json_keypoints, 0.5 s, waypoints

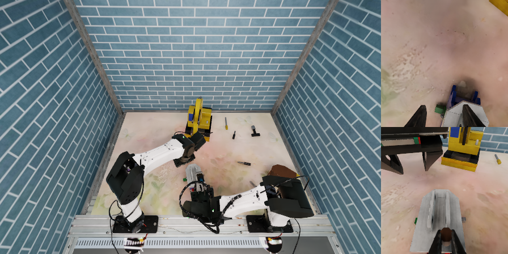R 169 16 101, 91 16 -39, 19 -98 5, 13. L 279 103 117, 31 15 -94, 46 -89 0, 45. Camera -130 62 874, 64 -1 -77, 0 -100 1
{"right": {"points": [60.0, -3.0, 147.8, 165.8, 32.2, 100.4, 172.2, -0.2, 102.1]}, "left": {"points": [241.7, 84.2, 229.9, 293.5, 73.6, 117.4, 263.7, 131.5, 117.0]}}

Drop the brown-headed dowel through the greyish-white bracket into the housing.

{"right": {"points": [58.5, 4.1, 151.5, 167.8, 33.9, 110.8, 171.3, 14.2, 110.7]}, "left": {"points": [241.7, 84.3, 230.0, 293.3, 73.7, 117.4, 263.8, 131.6, 117.2]}}
